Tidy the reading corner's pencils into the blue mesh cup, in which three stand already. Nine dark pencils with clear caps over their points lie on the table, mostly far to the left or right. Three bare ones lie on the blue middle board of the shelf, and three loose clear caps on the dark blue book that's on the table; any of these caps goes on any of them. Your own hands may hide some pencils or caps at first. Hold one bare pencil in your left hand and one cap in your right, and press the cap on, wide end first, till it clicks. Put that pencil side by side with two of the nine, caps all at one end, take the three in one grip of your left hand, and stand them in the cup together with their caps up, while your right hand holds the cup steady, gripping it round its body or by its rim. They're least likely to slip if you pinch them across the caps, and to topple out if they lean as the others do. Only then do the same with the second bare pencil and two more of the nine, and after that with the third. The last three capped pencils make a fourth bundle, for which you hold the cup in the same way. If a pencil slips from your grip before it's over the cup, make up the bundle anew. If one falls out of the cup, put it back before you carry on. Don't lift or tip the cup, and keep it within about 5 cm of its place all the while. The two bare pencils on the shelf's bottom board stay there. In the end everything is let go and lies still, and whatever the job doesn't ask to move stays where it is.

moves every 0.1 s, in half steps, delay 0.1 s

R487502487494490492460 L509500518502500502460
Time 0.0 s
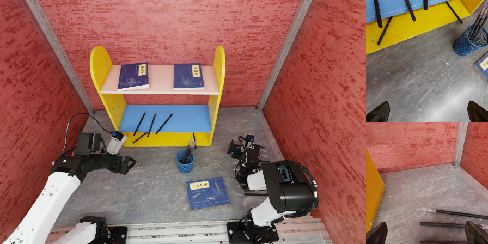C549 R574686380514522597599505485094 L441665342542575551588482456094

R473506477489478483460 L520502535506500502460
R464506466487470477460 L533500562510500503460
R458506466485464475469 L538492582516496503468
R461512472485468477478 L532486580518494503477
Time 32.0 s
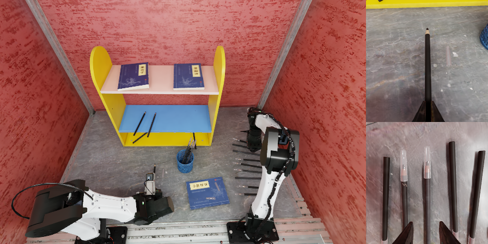C549 R594704379521598497481501402032 L465706327495562578600502505007

R498502492
R498502496
hold
hold
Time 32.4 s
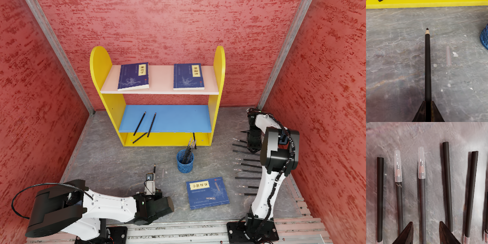C549 R594704378521598495481499402032 L465706327495562578600502505007

hold
R485492489500492500491 L484486497498504500494
R471482480498486500491 L468472496496508502494
R444458463500474502495 L444448493492516500494
R422428456504464502500 L428432494490520501494
R407406447506456504500 L414430492488524505494
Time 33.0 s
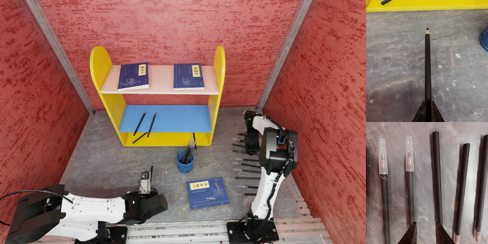C549 R588705374520598492487495401023 L460700327500563578600499501007

R403404443504454506500 L413436485485528513494
R413422441498458506500 L419454482483530519494
R423440442496462504500 L429466478481532521494
R431452444494464504500 L443466479483532517494
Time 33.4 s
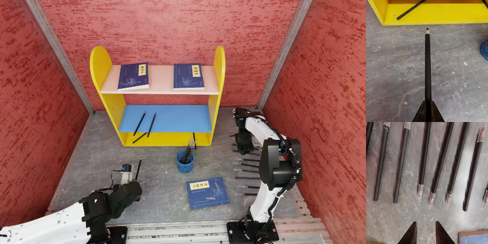C549 R573691366518598499508498400023 L445688327507565576600496494007

R431456446496464504500 L463458482487530511494
R429458448496464504500 L479454487492528504494
R426458450498464504500 L487456489494526502494
R424466452498466504500 L496462494496522498494
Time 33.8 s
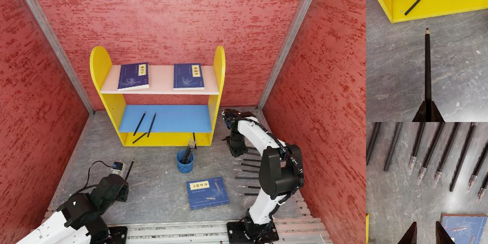C549 R563687360517598500524495403023 L437685325508571570599502487007

R424470454498468504500 L510466497500518496494
R422474456498470504500 L518470499504516494494
R422480458500472506500 L518468503506510492494
R418482464502472506500 L516466507509506490494
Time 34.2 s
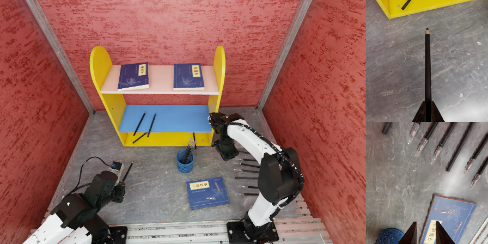C549 R548684352516599500544492410023 L434685323510575565598504480007

R418482468502474508500 L514464509511504491494
R415484470502474508500 L511468511511502491494
R413486474502474508500 L508478508508500492494
R423490480502478506500 L506488506504500496494
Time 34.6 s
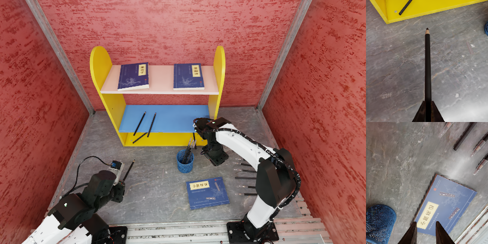C549 R536683347515599500556492418023 L436682323514574566598502478007

R423496480500478506500 L504492506
R421498480500478506500 L504492506
R437496485502484506500 L502496504
R433494485502482506500
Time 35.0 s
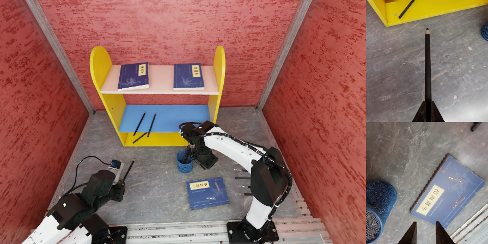C549 R522684342513599501569492428023 L436681324515572568597501478007

R427494484502480506500
R436494491502482506500
R431496482500480506500
R429496480500478506500
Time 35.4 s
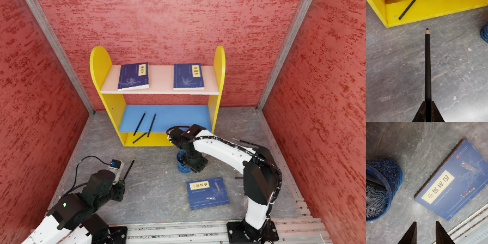C549 R513685339511599502575493435023 L436680324515572568597500478007

R441494487502482506500
R433496483500478506500
R427498482500476506500
R434496489500480506500
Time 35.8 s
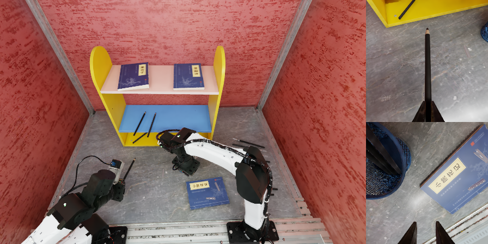C549 R503686336510599502582493442023 L436681324515572568597501478007

R429502486498474506500
R427506488498470506500
R434504495500472506500
R434514499498466506500
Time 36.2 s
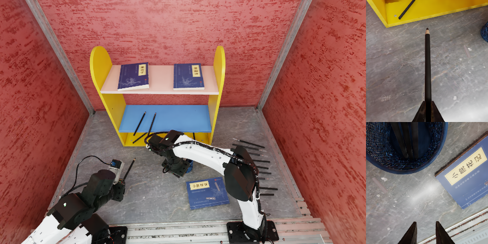C549 R492687334508600502588494452023 L436681324515572568597501478007

R436520507498464508500
R435526523498460508500
R437532527497458510500
R442534535499456510500
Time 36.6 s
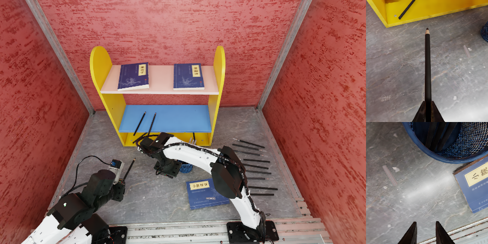C549 R484693335508600501594493466023 L436681324515572568597501478007

R448532539499458512500
R458520534501466512500
R466516536501472512500
R470510537501478512500
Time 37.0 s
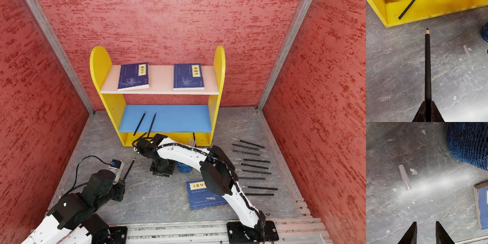C549 R479699338507600499598493483023 L436681324515572568597501478007

R470510539501480512500
R472510533501482510500
R477506527502484508500
R479504523504486508500
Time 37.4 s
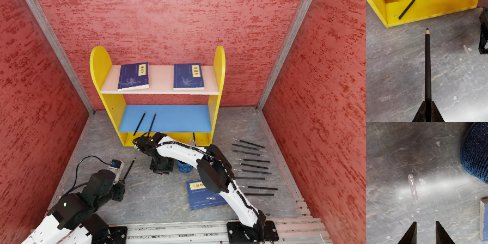C549 R477702342505600499599495490023 L436681324515572568597501478007

R481502523504486508500
R481504525504488508500
R481506527502488508500
R481504525502490508500
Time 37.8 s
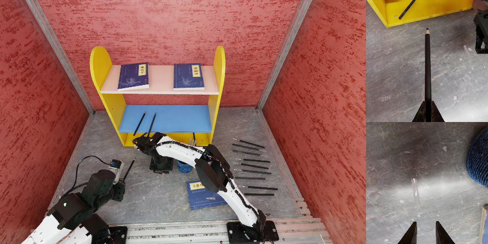C549 R476704343505600498600495494023 L436681324515572568598501478007

R483498519502492508500
R483494515504494508500
R483490513503496510500
R483490513504496508500
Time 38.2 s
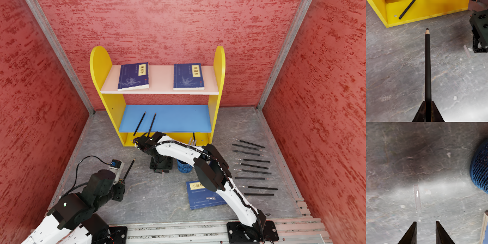C549 R476705345505600498600495497023 L436681324515572568598501478007

R485492513504496508500
R487492511504496508500
R491496510502498506500
R496496504
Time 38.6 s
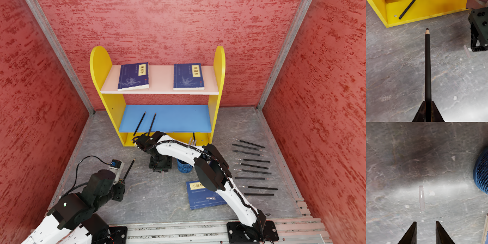C549 R474705346502600499600498498023 L436681324515572568598501478007

R498496502
R498496500
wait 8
R498512502502498500500
R496530502
R496542504500496500500
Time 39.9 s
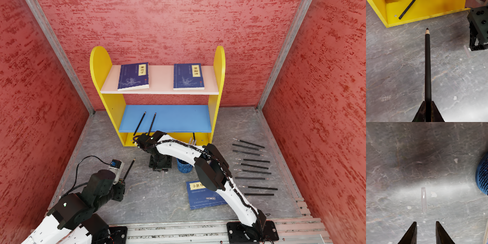C549 R473705347501600499600499499023 L436681324515572568598501478007

R500554500498494496500
R502554498498494496500
R506558496496496494500
R508556494496498492500
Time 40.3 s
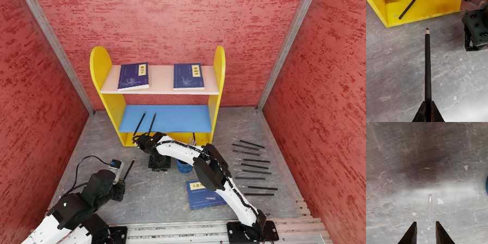C549 R472707348498600501600502500023 L436681324515572568598501478007

R508552494496498494500
R510550493496498494500
R510548493496498494500
R510548493496498494500
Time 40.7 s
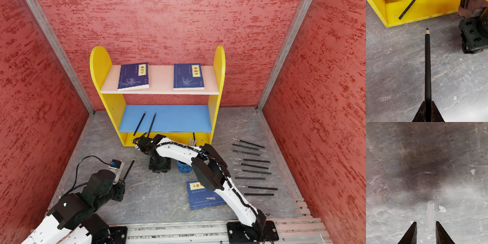C549 R472711348499600501600501501023 L436681324515572568598501478007

R510544493496498494500
R512540491496498492500
R512536491496498492500
R512532491496498492500
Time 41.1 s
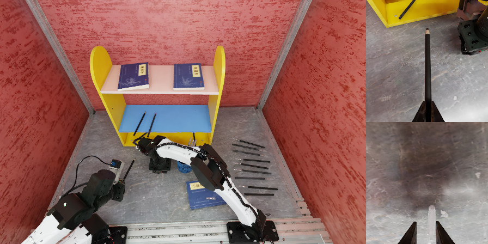C549 R471713348498600501600502501023 L436681324515572568598501478007

R512532491496498492500
R512532491496498492500
R512528493496500494500
R508518496
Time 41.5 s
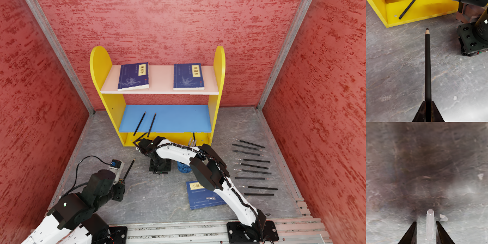C549 R472715348499600500600501501023 L436681324515572568598501478007

R508514496
R506516494
R506514494
R508516496
R508516496
R508516494
R506516494
R506514494
R508514496
R508516494
R506516496498500496477
R506516494498500496477
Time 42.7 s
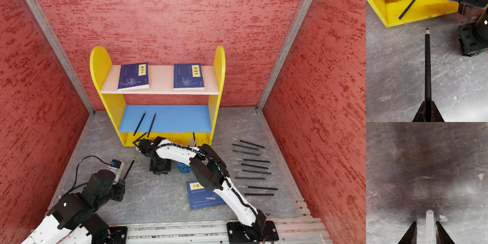C549 R472715348500600500600500501016 L436681324515572568598501478007

R504514496498500496492
R504514496498500498492
R506514496498500498492
R506492496500502500492
R504468496500504502492
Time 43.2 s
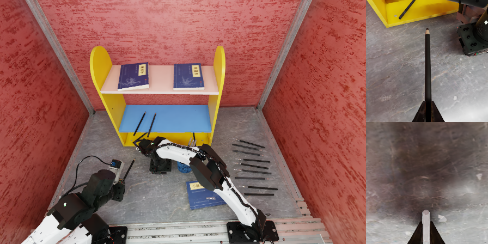C549 R472715348500600500600500501009 L436681324515572568598501478007

R498444506503510514492
R491420516507518524492
R476400537512526537492
R459382560518532549492
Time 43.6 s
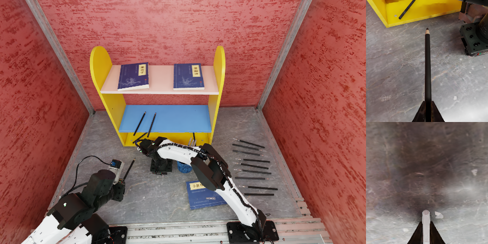C549 R473714347499600500600501500009 L436681324515572568598501478007

R454374572521534555492
R460376568519532555492
R475370559519532555492
R487362551519532557492
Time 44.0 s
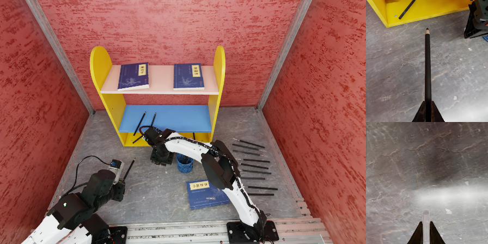C549 R470702356479597510596522485009 L436681324515572568598501478007

R498350546521532559492
R500340548523532561492
R508344540525532561492
R517354529525532561492
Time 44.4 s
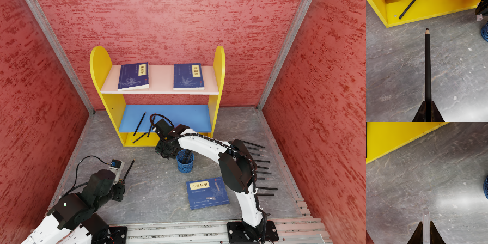C549 R474688361462590521586542473009 L436681324515572568598501478007

R529366514525532561492
R536366506527532563492
R518372499529532566492
R500378494531532566492
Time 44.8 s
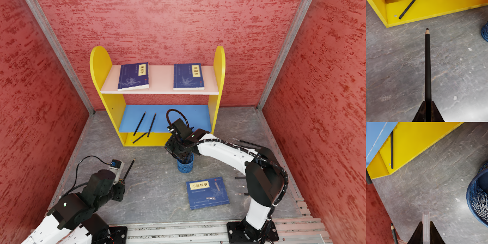C549 R483677360449580533571560463009 L436681324515572568598501478007

R476394497527526557492
R468410502524520547492
R464418508522516539492
R470424508520516535492
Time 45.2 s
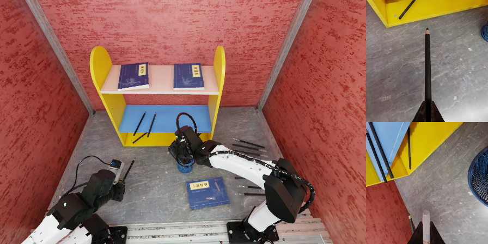C549 R483672356440567544555574461009 L436681324515572568598501478007

R474424505520516533492
R476420503520514533492
R480420507520512531492
R485422513519510527492
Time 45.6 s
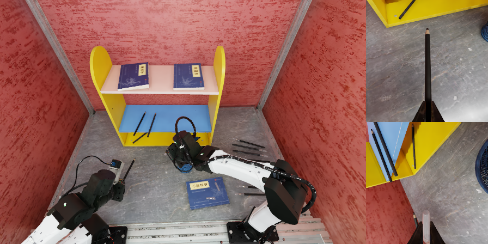C549 R480672354439563548549578460009 L436681324515572568598501478007

R487424515517508523492
R489428513517506521492
R489430511515504521492
R489430509515504521492
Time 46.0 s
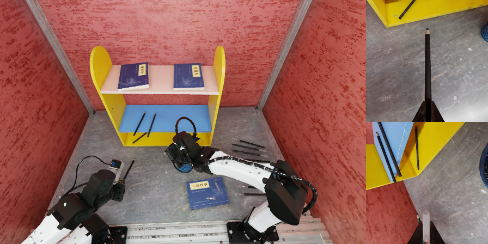C549 R480671355438560550546580460009 L436681324515572568598501478007

R492438508513504519492
R492456506509502512492
R494478504506502506492
R496494504
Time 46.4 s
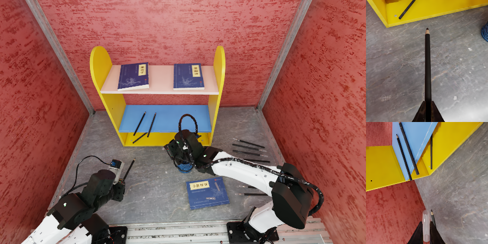C549 R479663356435553554539585464009 L436681324515572568598501478007

hold
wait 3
L512488501502510498494
L524474501504520498494
L538458504506532496494
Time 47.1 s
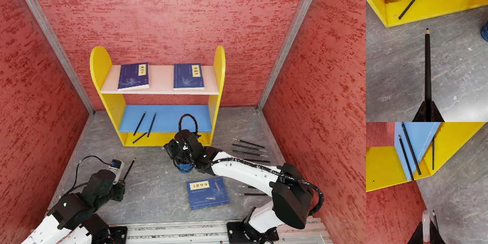C549 R479663356434551555538586465009 L437681324516572567597501477007

L548442506508540494494
L554434509510546493494
R500504500 L560432507510550493494
R500506500 L564430507512552493494
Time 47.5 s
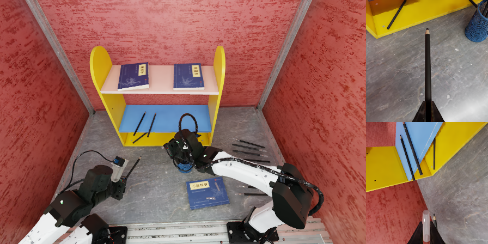C549 R478662356434551556537586465009 L441675325526572565593501462007

R500506500 L566428505512554491494
R500506500 L562430505514552491494
R500504498 L558434505514548491494
R502502498 L546448502512536491494
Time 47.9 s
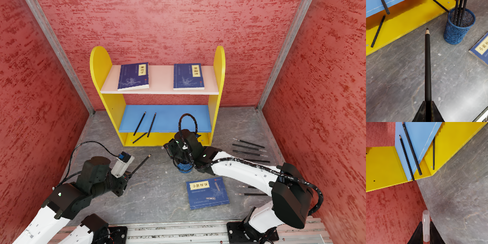C549 R478662356434551555537586465009 L448667326541570558582500443007

R502502498 L532462502512524491494
L520470501510514493494
L514472503510510493494
L512474505508508492494
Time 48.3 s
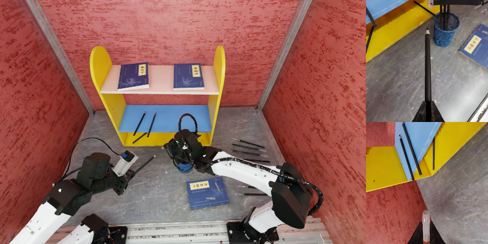C549 R478662356434551555537586465009 L452665325547569555576500435007

L512472505508506492494
L510474505508504492494
L508480504506504494494
L504490502
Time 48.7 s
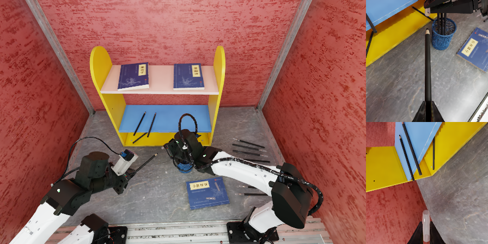C549 R478662356434551555537586465009 L453663326550567555574500433007

L502496500
hold
hold
hold
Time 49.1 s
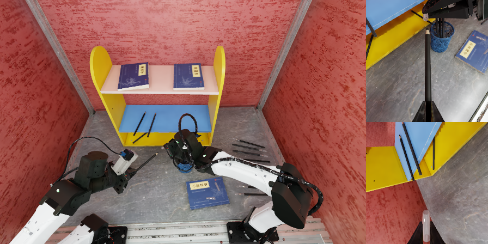C549 R478662356434551555537586465009 L453662326551565555574500432007

R496500494
R493498488
R491498484
R493500486
R494500492
R494502494
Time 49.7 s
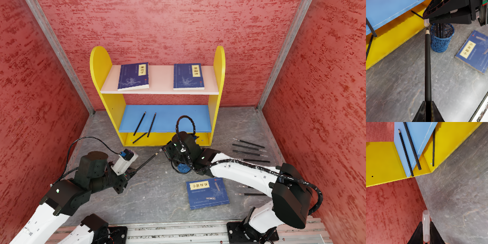C549 R476663353434551555539586466009 L453662326551565556574500432007

R494502492
R491500489
R489500487
R492500492
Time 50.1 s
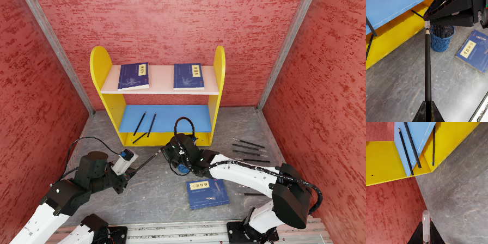C549 R475662352434551555538586466009 L453662326551566555574500432007

R496500498
hold
hold
hold
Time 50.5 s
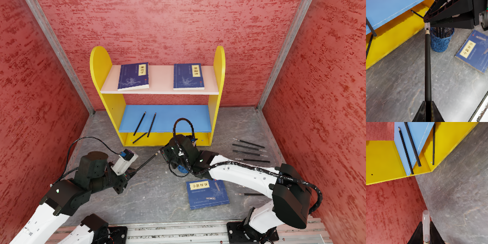C549 R475662351435551556538586466009 L453662326551566555574500432007

hold
hold
R487500487
R479500477
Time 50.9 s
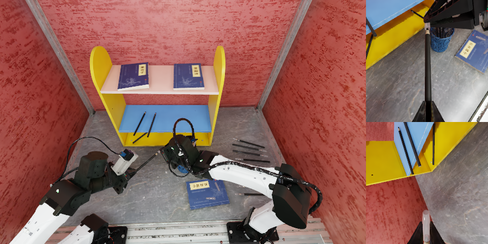C549 R475662351435551556538586465009 L453662326551566555574500432007

R479500479
R481500481
R485500485
R481500481
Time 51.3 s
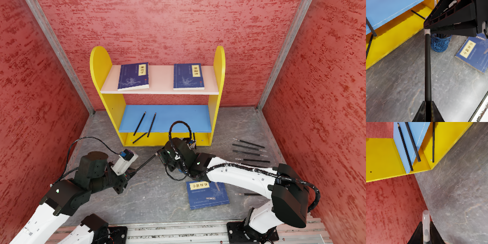C549 R472662348435551557538586466009 L453662326551566555574500432007

R483500483
R485500485
R485500485
R483500481
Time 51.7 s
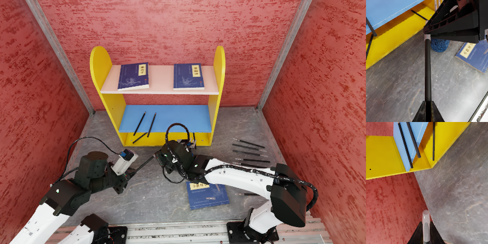C549 R470663347436551557538586466009 L453662326551566555574500432007

R483500481
R485500485
R485500485498494502492
R485498487498494502492
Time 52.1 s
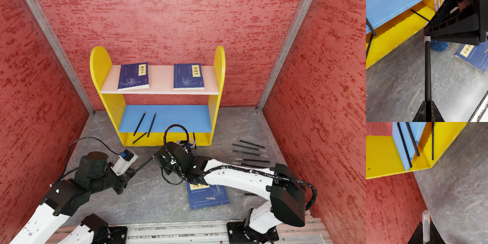C549 R470663345437552558538586465009 L453662325551566555573500432007

R485498487498494502492
R485498487498494502492
R485498487498494504492
R485498487498494504492
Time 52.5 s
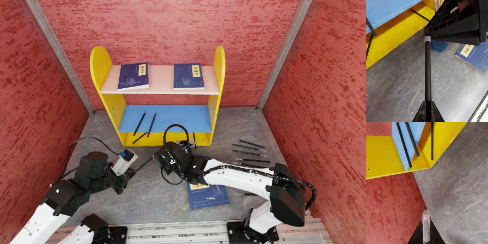C549 R470663346437552558538585465009 L453662325551566555573500432007

R487496489500494504492 L502498504
R489496489500494504492 L502498504
R489494489500494504492 L502496504
R489496489500494502492 L504496504
R488494491500494502492 L504496504
R488494491500494504492 L504496504
R490494491500494504492 L504496504
R491494489500494504492 L504496504
R491494489500494504492 L504496504
R490494491500494504492 L504496504
R490494491 L504496504
R490494491500494504492 L504496504
R490494491500494504524 L504496504
R490494491500494504524 L504496504
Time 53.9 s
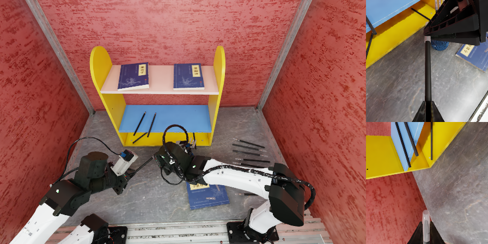C549 R469663345437552557538585464009 L453662325550567555574500432007

R492494494500496502518 L504496502
R515498525502510498500 L498506492
R524500537504514496500 L495510486496502504494
R524504533504514496500 L495512486496502504494
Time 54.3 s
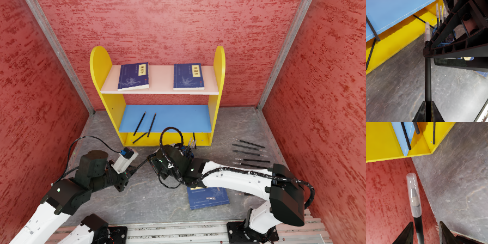C549 R465662340430551550539586466031 L454660328552563558574500433007

R519506523504512496500 L495512486496502504494
R513504513504508496500 L497512488494502504494
R510506505502504496500 L496512492494502504494
R506506502 L498508494
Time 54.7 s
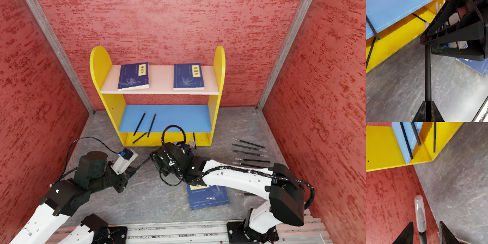C549 R467662343433551554537586466031 L453661326551564557574500433007

R504506500 L500506498
R504506498
R504506498
R504506498
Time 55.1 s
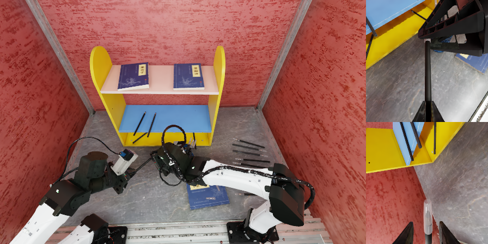C549 R467662343434551555537586466031 L453662326551565556574499433007

R504506498
R502506498
R502506498
R502506498
R502506498
R502504498
